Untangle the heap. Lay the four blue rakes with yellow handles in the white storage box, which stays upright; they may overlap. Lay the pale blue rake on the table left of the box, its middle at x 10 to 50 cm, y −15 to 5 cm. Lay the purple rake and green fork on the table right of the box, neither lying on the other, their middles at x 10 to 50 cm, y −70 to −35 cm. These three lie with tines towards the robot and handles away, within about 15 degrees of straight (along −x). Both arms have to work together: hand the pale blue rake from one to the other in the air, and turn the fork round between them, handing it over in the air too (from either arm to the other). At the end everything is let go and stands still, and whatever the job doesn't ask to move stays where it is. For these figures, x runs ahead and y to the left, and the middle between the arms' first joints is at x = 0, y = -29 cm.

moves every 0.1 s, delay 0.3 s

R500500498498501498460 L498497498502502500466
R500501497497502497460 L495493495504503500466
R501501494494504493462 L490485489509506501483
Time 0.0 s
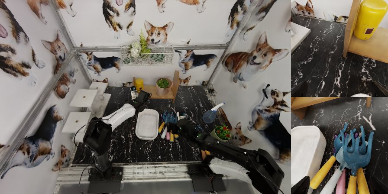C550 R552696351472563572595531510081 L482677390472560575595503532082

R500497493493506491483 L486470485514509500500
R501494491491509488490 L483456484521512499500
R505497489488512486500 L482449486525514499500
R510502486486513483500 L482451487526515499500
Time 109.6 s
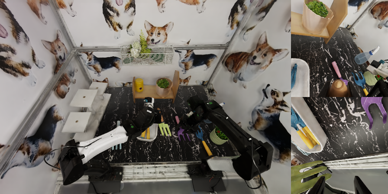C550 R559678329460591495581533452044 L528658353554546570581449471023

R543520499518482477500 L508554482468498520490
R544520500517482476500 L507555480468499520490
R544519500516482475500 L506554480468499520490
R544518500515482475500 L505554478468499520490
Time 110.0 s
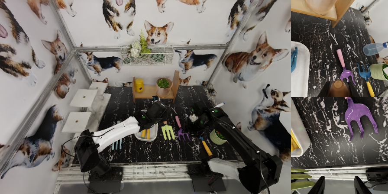C550 R570684325476597506593525474044 L536668354544571554588455487023

R545517500514482474500 L504554477467499521490
R545516500512482473500 L502555476467498521490
R545516501511483473500 L500556475466498521490
R544515501510483472500 L495559473467498523490
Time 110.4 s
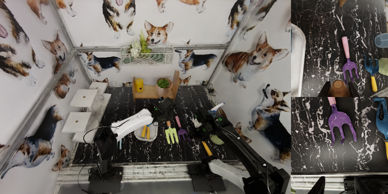C550 R579688323490598515599511491044 L542678354536585538593462497023

R544514500509483471500 L491560472468498524490
R543512500508484471500 L486561473473498523490
R542511501507485471500 L482561475478497522490
R534508503506489476500 L479548477483498518490
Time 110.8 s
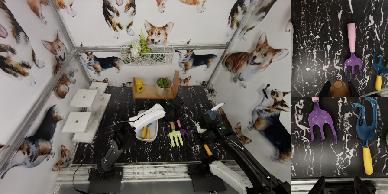C550 R590693320507597524599491508044 L550691353526595516596473505023

R530510504505491479500 L480546480487498517490
R527513504505492481500 L481547482489498516490
R523513504504494484500 L482543483491498515490
R520517505504496486500 L482545484491499515490
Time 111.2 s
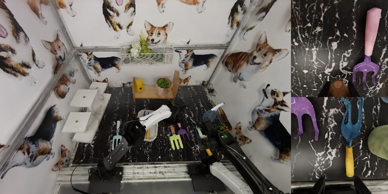C550 R598697318521593530594472519044 L550705352515599505598484509023

R517520507505497488500 L483545484492499514490
R514521507504498490500 L482543483493500513490
R511517508504499492500 L480541482493500513490
R509508510505500494500 L479535481493500513490
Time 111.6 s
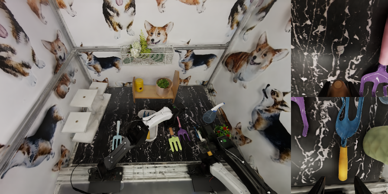C550 R602703317528590532590464525044 L550713352511599502599489511023

R508503509505500494500 L480530482494500512490
R508500508504500494500 L481526482494500512519
R509499506504501494500 L480523482493500512519
R509500505503501494500 L480520482493500512517
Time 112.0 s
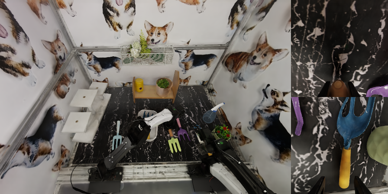C550 R602708317529590533589462526044 L550719352510600501599490511023

R509500505503501494500 L479520482493500512500
R509500505503501494500 L479520482493500512500
R509500505503501494500 L479520482493500512500
R509500504503501494500 L479520482493500512500
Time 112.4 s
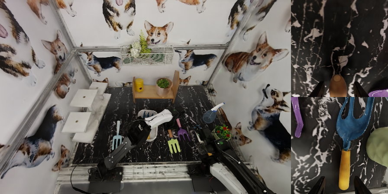C550 R602707318529589534589462525044 L550720351510600501599490511041

R509500504503501494500 L479520482493500512500
R509500504502501494500 L480512482494500512500
R509500504502501494500 L481505483494501512500
R509500504502501494500 L483492483495501510500
R509500504502501494500 L485480486496501508500
R509501504502501494500 L484472486496501506540
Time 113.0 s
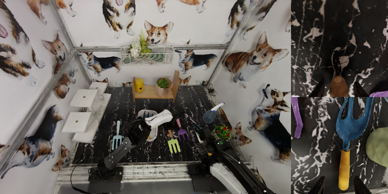C550 R602707318529589534589461525044 L549720351508600500599492511041

R509500504502501494500 L484467486496501505540
R508501503502501495500 L483467486496501505529
R507501503502500496500 L484464487496501503509
R506501502501500496500 L485465487497501502505
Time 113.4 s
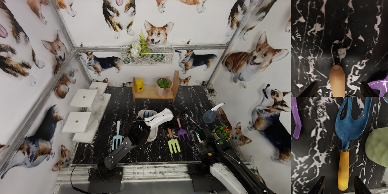C550 R603707318530589535588460525044 L550715350508600500599492511081

R506500503501500496500 L485468487496501502500
R506500502502501496500 L486472487496501502500
R506500503502501496500 L486476488496501502500
R506500502502501496500 L485479488496501502500
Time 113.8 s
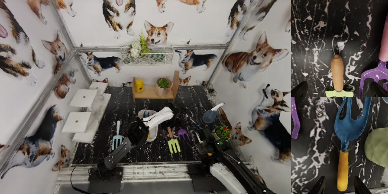C550 R603708318530589535588460525044 L549708350510600501599490511089

R506500502501501497500 L486479488497501502500
R506500502501501497500 L486478488497501502500
R506500502501501497500 L486480488497501502500
R505500502501500497500 L485485488496501503500
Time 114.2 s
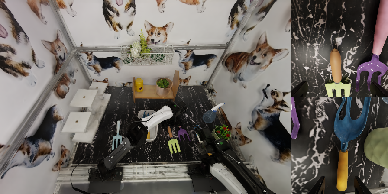C550 R603707318531588535588459525044 L550704349512599501599488511089

R505500502502500497500 L485488489496501504500
R504500503502500497500 L485490489496501504500
R505500502502500497500 L485491489496501504500
R505501502501500497500 L486491490496501504500
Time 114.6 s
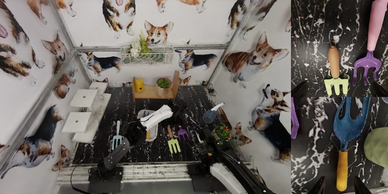C550 R603707318531588535588459525044 L550702349514599501598486510089

R505501502501501497500 L486491490497501504500
R505501502501501497500 L485491490497501504500
R505501502501501497500 L485491490497501504500
R505501502501500497500 L485491490497501504500
R505501502501500497500 L486491491497501504500
R505501502501500497500 L486492490497501504500
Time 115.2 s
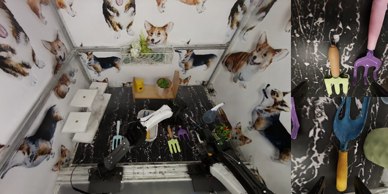C550 R603707318531588535588459525044 L550702349514599501598486510089

R505501502501501497500 L487493491497501504500
R505501502501501497500 L488495492497501504500
R504500502501501497500 L488496492497501504500
R504500502501501497500 L489496492497501504500
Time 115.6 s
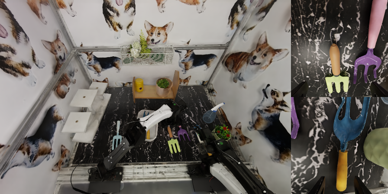C550 R603707318531588535588459525044 L549700348514599501598486510089

R504500502501501497500 L489496493497501504500
R504500501501501497500 L489496493497501504500
R504500501 L490496493497500504500
R504500501 L490496494497500503500
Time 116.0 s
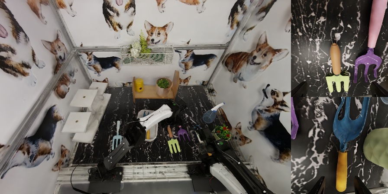C550 R603707319531588536588459525044 L549700348514599500599486510089

R504501501 L491496494497500503500
R504501501 L491496494497500503500
R504501501 L491496494498500503500
R504500501 L491496494498500503500
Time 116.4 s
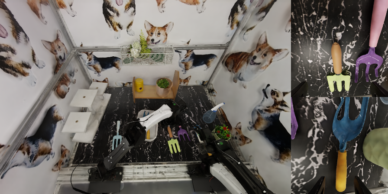C550 R604707319532588536588459525044 L549700348513599500599487510089

R504500501 L491497494498500503500
R504500501 L491496494498500503500
R506505507503500499492 L483495494499500503500
R507511513505498500492 L475494493500500504500
R511518513504497500500 L462491493502500504500
R511521513503495500500 L455487498505501503500
R508518512502494500500 L459487501506501502500
R505513512502493500500 L459488503508501502500
R502510512503493500500 L459492502508501503500
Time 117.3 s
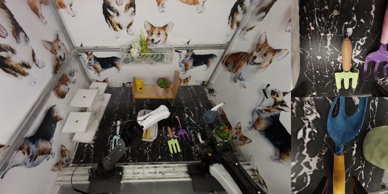C550 R608713319534587535588457522037 L540700344510600499599490510089

R502510509502495500500 L453495499508502504500
R501509506501496501500 L464495501506501504500
R501507505501497501500 L464494502507501503500
R501507505501497501500 L461495501507502504500
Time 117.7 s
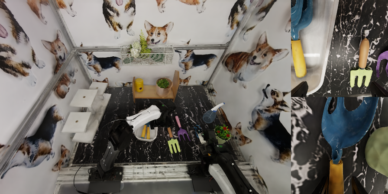C550 R610718321533587537587457524037 L527697344509599505599490509089

R501508504 L451497497506502505500
R501507503 L461495498505501505500
R500508501 L463495500506501504500
R499509498 L461497499506502505500
